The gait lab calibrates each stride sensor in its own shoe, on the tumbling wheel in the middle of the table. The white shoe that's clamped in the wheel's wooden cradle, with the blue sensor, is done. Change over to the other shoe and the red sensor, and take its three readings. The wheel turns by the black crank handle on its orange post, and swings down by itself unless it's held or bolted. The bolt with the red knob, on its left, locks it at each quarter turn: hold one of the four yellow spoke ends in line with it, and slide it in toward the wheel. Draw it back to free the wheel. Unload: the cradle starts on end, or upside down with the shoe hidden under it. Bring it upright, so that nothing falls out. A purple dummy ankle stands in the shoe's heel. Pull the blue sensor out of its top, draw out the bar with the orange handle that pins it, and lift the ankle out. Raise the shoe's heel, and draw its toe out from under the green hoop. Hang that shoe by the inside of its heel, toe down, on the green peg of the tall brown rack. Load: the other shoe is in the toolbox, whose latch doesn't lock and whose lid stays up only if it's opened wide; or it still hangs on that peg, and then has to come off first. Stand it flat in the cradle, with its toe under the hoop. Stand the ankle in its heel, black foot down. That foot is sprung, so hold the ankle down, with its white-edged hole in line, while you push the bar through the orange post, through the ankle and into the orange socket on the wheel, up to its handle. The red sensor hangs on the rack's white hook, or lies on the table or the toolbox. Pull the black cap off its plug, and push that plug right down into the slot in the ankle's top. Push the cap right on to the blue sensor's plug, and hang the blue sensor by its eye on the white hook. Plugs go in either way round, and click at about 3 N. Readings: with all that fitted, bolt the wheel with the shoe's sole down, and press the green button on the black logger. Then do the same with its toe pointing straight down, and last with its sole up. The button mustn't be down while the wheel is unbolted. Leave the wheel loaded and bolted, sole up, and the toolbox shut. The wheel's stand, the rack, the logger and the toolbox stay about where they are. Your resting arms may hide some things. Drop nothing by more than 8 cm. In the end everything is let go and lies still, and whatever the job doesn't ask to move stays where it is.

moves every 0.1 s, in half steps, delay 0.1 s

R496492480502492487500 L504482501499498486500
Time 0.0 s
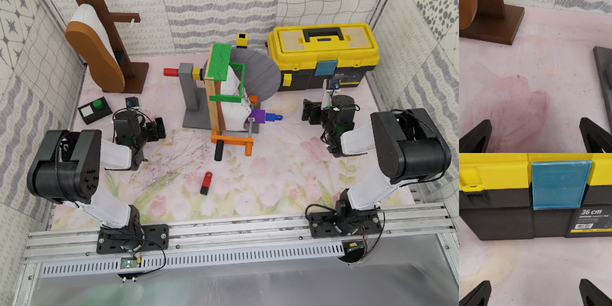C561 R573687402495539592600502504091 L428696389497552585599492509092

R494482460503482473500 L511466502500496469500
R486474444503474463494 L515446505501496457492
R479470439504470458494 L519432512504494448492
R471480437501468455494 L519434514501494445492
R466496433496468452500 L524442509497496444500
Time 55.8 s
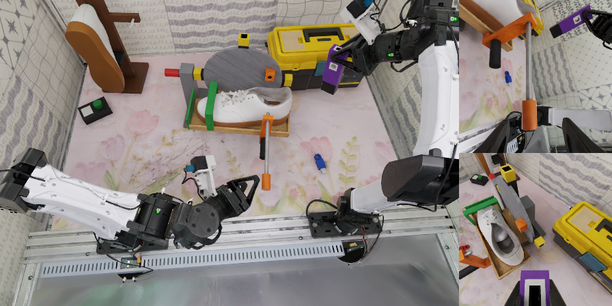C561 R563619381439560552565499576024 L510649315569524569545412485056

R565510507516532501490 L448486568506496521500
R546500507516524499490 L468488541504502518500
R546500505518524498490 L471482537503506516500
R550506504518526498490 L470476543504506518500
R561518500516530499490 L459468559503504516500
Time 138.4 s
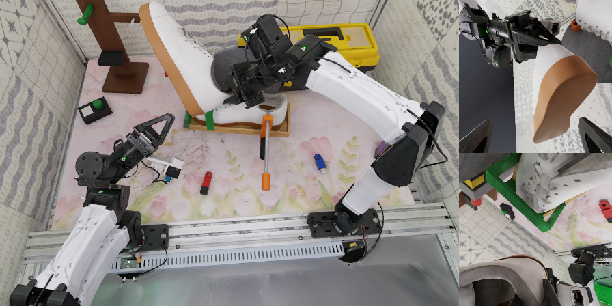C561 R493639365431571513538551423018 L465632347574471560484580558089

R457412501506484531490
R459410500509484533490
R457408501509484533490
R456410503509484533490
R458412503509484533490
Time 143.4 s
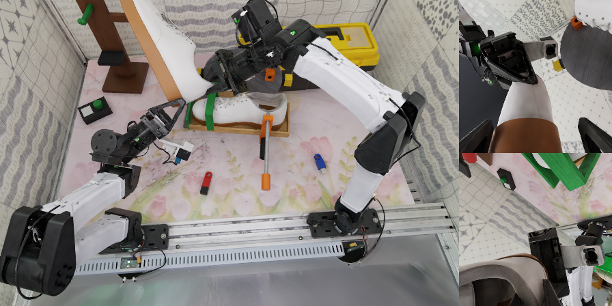C561 R483629364419559497539550423018 L472632359577470556484576563089

L502488498
L502494498
hold
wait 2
L495492507502498500500
L491486514502496500500
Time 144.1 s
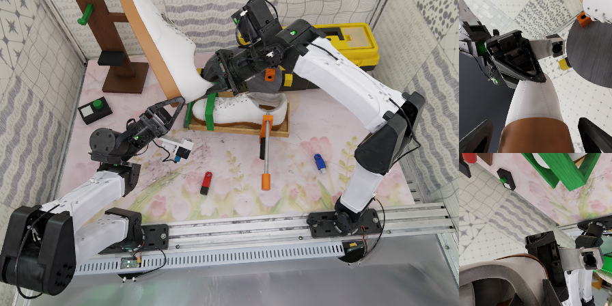C561 R483629364419559497539550423018 L472629358578468554484574566089

L488480521504494499500
L486478523504494499500
L488480523504494499500
L488480521504494499500
L488478519504494499500
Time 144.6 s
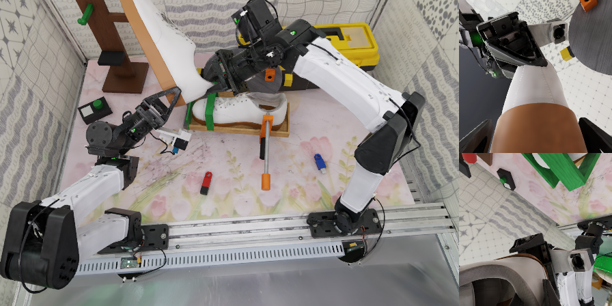C561 R483629364419559497539550423018 L470625362576466556482572568089

L486478521504494499500
L489486517
L494496509
hold
hold
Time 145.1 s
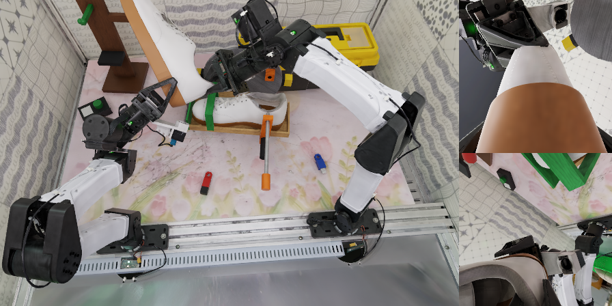C561 R483629364419559497539550423018 L468621365574465557480570569089

L500502500500500500460
L500502500500500498460
L502498498502500500460
L502498498502500500460
L502498498502500500460
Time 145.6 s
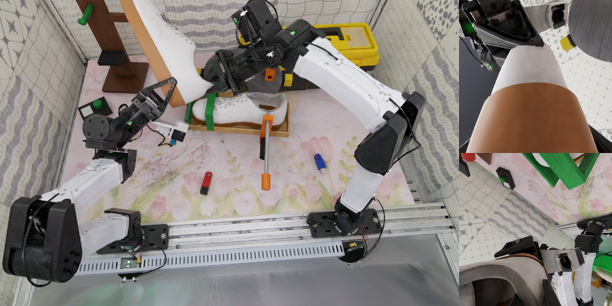C561 R483629363419559496539550423018 L467622366574465558480571568078

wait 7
R500502502502500498514
R500500500500500500507
R500500500500500500528
R503504493496500499520 L499496496
R504508491493500497512 L501494496
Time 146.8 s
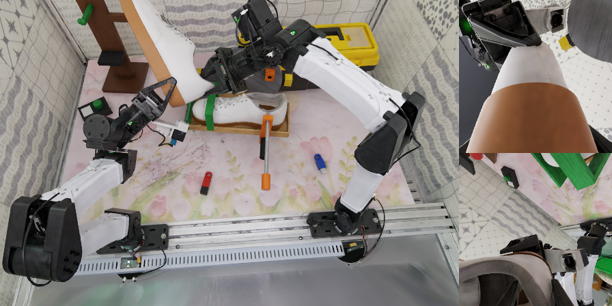C561 R482628365418557499538553425040 L467623366573466559480572567078

R508512488491500494500 L499490496
R510514488491500494500 L499490496
R510514488491500494500 L499490496
R534496489491500494500 L499490496
R557478490491500494500 L499490496
R565466491493498495500 L497490496
R579462486503498495500 L495486495496496491490
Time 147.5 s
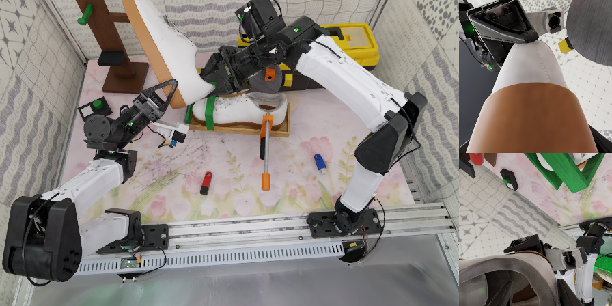C561 R486627366419558499538551423046 L468623366574466558480572567078

R587472478509496492500 L492484491486496482490
R585486477508496490500 L488484492481494477490
R587506478511498485500 L483490497474492475490
R588526480514498481500 L479504506468490472490
R594540483518500476500 L474514513461488471490
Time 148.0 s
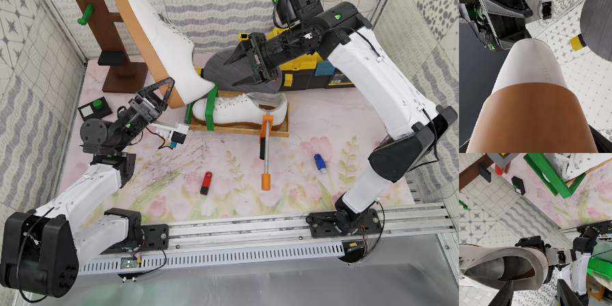C561 R501619366419559506537558427046 L467618362571462559486574565078

R569536488512500479500 L479520517467490476490
R570536492514500477500 L477520517467490476490
R574540493516500476500 L475518515467492476490
R590548490519502472500 L472516512466492472490
R600546488520504469500 L467512511467492470490
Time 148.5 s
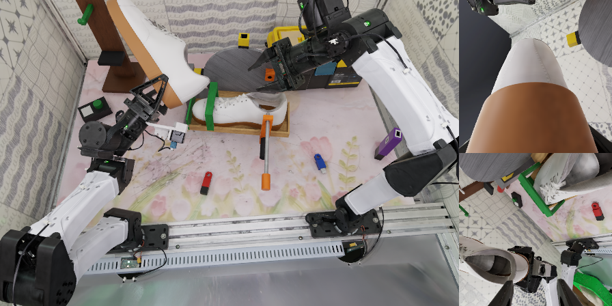C561 R514621365424564514541563434046 L465619363565463566492584554078

R599544486522502469500 L466514511467490470490
R596546489520502469500 L464516513467490470490
R594552489520502467500 L460518516465490468490
R593554487518500466500 L457518517467490468490
R589552486518500466500 L457518517467490468490
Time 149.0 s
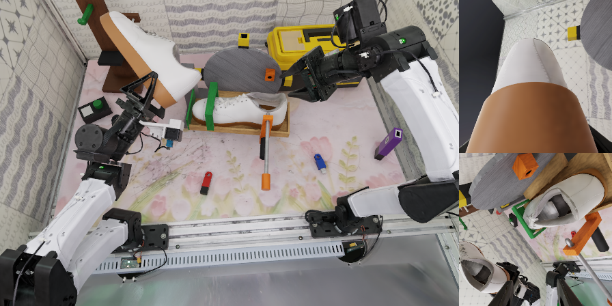C561 R534626364436570531547568443046 L460619363557466575506592538078

R589552486518500466506 L456516515469490468490
R589552484517500464506 L456514515469492468490
R583550485514498467500 L456510513473492469490
R585552485513498465500 L454508515473492467490
R584554483513498463500 L454502513475492466490
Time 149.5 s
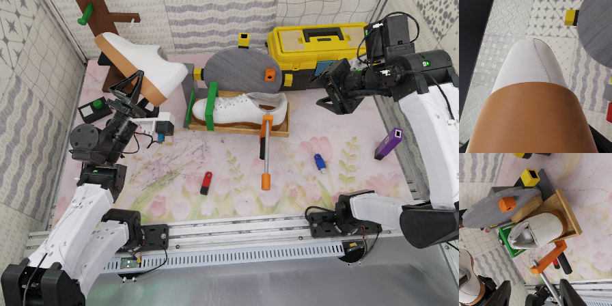C561 R551632362450574545556567452051 L452623366547472584520596521078

R576554482511498465500 L457496511479492468490
R576550481513498465500 L455490509479492468490
R580552484513498463500 L453484510481492465490
R573548487511498465500 L457476509485492468490
R571548490513496465500 L459474508485494468490
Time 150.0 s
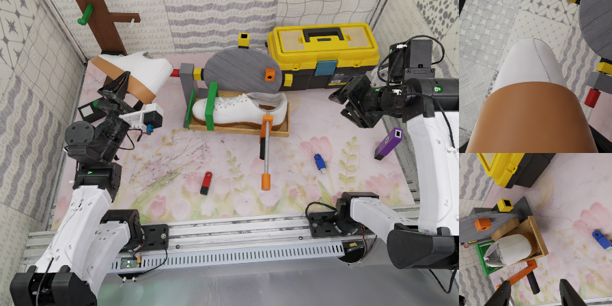C561 R567639359467577555567560456051 L443627369536481591536593505078

R573548489513494463500 L457476511485496466490
R565546489512496467500 L461476510488496470490
R565544489511494465506 L460480512485496468490
R567546488513492463506 L462482514483498465490
R559542490510494467500 L466480511486498470490
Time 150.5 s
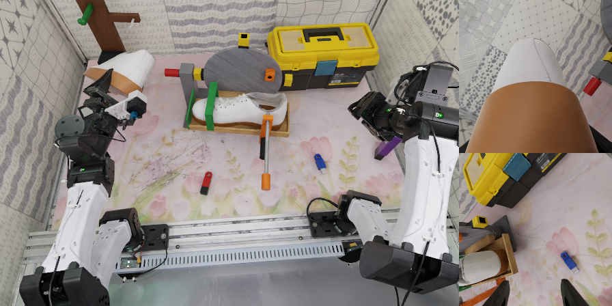C561 R582646356485575565577550460055 L434628372526487596552585497078

R557544490509492465500 L464480513485498468490
R557542490513488463500 L462482516485498466490
R549540492510490469500 L468482515488500470490
R551540490510490467500 L462482516487498468490
R551540492511488465500 L461482518485498464490
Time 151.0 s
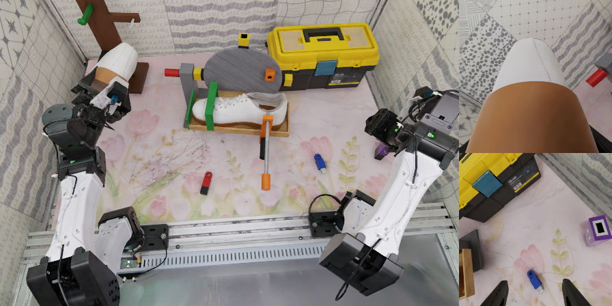C561 R596654353504571570585535459057 L425630375518496598567573490078

R544536493510490471500 L468478515488498470490
R545540493510488467500 L465480517487496468490
R548540494511486463500 L463482520487496466490
R542536494510488469500 L467484519488498470490
R544536493509488465500 L460484522485496466490
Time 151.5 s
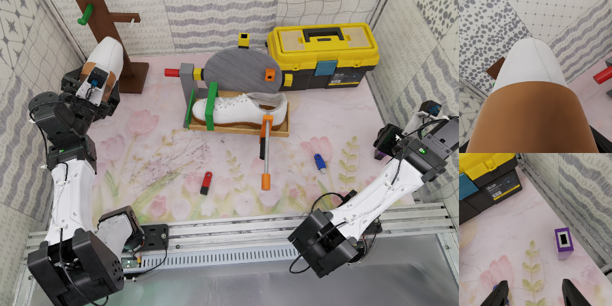C561 R608662349521565573589518459057 L416631379513505599580559487078

R548536494512486461500 L458486525484496462490
R536534497510488469500 L469482521488498470490
R531534520508488478500 L464486522487496466490
R524532546507486482500 L460488524484496462490
R517530542506490491500 L448488535479494455490
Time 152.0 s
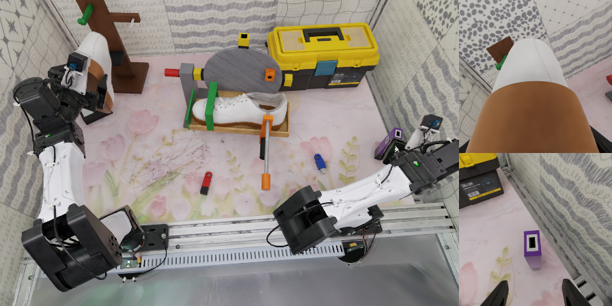C561 R617669348531557577592502461057 L407631384508515599590542486078

R517522521 L444490538476492452490
R516506507 L452492534478492451490
R509508502 L463496528481494455490
R502514500497502505500 L472500524481496459490
R500518498497502507500 L488498513487500468490
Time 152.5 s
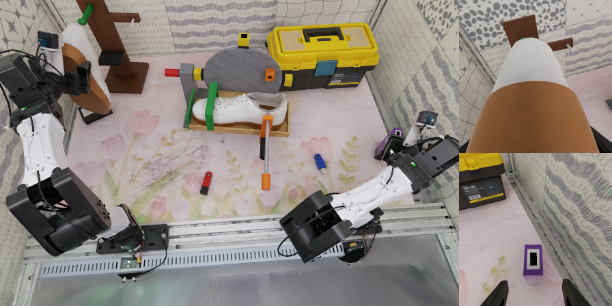C561 R619670352531552579594498465057 L395631392504527596598519491078

R498518498498502509500 L497496515493500475490
R498514498497502507500 L505494515496502480490
R498508498 L504492520497502484490
R498504498 L502488522499502486490
R496502501 L504486522499502486490
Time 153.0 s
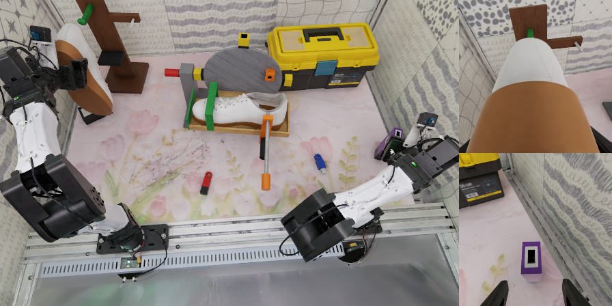C561 R619672352531554578593500463057 L392633395504532595599510492078

R496502501 L504486522499502486490
R496502501 L502488520500500488490
L503488516500500488490
L504490511500500490490
L504488507500500490490
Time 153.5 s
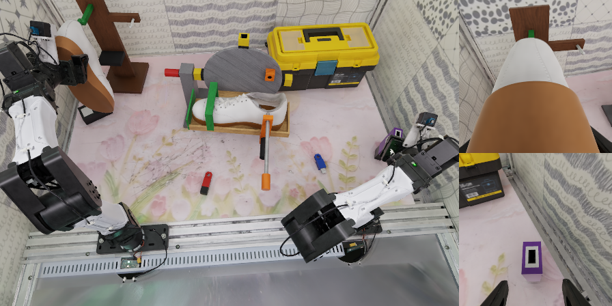C561 R619672352531554578593500464057 L392633398506533594599507492078

L503488505500500492490
L503486505500500492490
L505486503500500492490
L505490503501502494490
L504494501
